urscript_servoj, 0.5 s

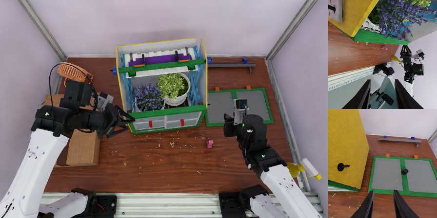R joints 12 53 31 -11 6 3, 310 -254 160, 83 8 -55, 10 -100 1, 34. L joints -13 74 79 -69 42 -48, 242 129 269, 14 -73 -67, 35 -60 72, 42. Camera 9 11 875, 42 0 -91, -2 -100 -1
servoj([0.2074, 0.9308, 0.5429, -0.1933, 0.1062, 0.0597]) # right
rq_move(160) # right
servoj([-0.2307, 1.2973, 1.3766, -1.2014, 0.7355, -0.8335]) # left
rq_move(138) # left

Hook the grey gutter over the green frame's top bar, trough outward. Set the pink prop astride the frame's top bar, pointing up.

servoj([-0.0092, 1.1099, 0.6724, -0.1534, -0.0737, -0.0516]) # right
servoj([-0.3032, 1.2665, 1.3354, -1.0741, 0.7658, -0.6948]) # left
rq_move(139) # left
